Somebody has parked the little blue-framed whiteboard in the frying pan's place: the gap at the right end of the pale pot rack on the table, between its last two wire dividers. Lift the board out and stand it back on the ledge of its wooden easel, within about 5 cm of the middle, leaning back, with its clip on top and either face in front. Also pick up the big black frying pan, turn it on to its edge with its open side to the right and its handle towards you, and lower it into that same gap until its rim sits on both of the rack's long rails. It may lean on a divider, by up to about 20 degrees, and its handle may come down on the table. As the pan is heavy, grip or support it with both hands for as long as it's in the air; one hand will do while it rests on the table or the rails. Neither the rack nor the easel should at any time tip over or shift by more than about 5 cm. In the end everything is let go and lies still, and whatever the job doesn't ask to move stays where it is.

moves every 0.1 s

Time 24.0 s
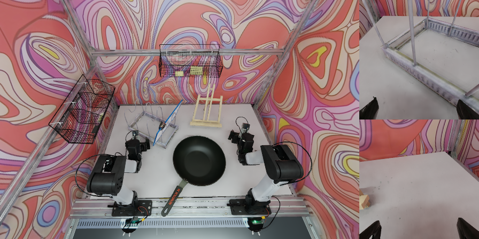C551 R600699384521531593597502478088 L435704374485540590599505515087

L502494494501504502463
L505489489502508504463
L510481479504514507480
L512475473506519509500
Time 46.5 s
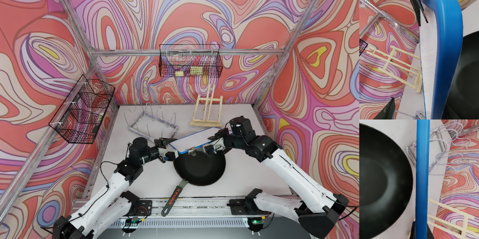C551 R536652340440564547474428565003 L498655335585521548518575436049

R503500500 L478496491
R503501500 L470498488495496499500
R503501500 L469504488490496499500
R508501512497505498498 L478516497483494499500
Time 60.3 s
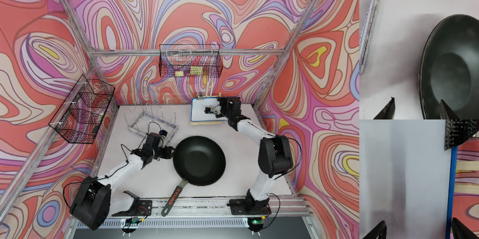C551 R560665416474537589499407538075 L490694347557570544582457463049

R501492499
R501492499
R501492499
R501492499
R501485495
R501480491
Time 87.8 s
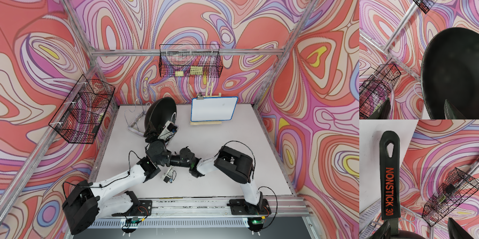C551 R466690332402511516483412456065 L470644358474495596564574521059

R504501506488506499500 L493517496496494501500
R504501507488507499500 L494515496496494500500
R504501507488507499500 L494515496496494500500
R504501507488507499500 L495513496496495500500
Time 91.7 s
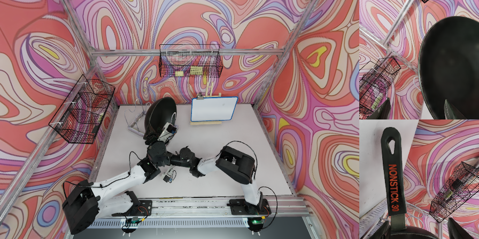C551 R467690334403514521479409464065 L468648357470498595563575522059

R499500499497500501500
R499499499497500501500
hold
hold
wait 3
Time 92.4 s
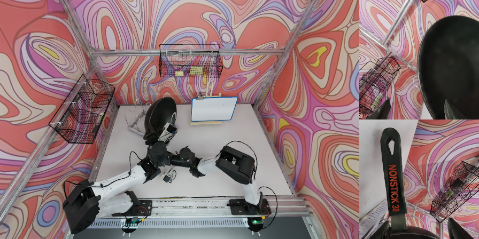C551 R467691334403514521479408466065 L468648357470498595563575521059

hold
hold
hold
hold
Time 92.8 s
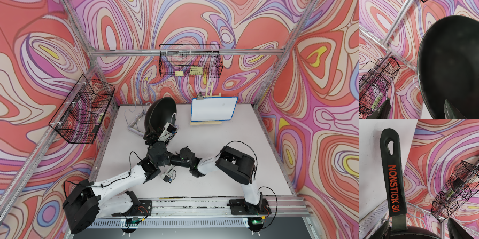C551 R467691334403514521480408467065 L468648357470498595563575521059

done
